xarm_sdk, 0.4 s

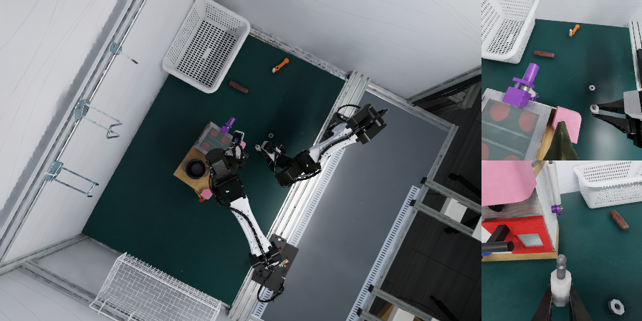R 259 -83 114, 89 -3 -46, -10 -99 -13, 17. L 343 -46 241, 12 -70 -70, -99 -16 -1, 0. Camera 286 43 1378, 2 -4 -100, -89 -46 0
right.set_servo_cartesian([258.5, -83.2, 113.7, -163.8, -61.6, -19.9])
right.set_gripper_position(157)
left.set_servo_cartesian([342.8, -46.0, 240.8, -178.9, -45.2, -81.8])
left.set_gripper_position(0)

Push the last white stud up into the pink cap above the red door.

right.set_servo_cartesian([283.0, -63.2, 138.2, -154.5, -77.2, -24.3])
right.set_gripper_position(0)
left.set_servo_cartesian([341.1, -47.4, 238.9, -179.5, -45.1, -81.8])
